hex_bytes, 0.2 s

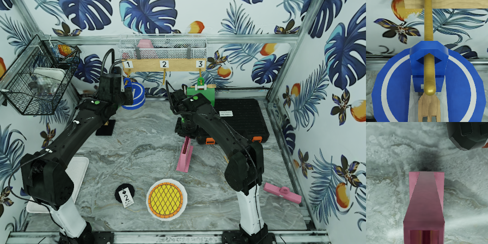R 22 717 500, -1 98 21, 98 5 -21, 21. L -249 603 645, -1 50 87, 100 0 1, 48. Camera 898, 0 78 63, 100 0 0

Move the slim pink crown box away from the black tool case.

7D581985C7EE7E0802D6F8008008008008008007BA
